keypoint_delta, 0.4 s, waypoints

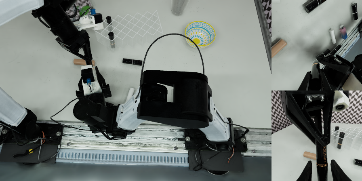R -143 604 314, -23 8 97, 97 1 23, 35. L -150 567 347, 40 87 -29, 65 -50 -57, 19. Camera 699, 1 92 38, 100 -1 0

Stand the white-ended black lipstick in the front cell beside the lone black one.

R528484484489525492497525498 L510494508486513517504497504
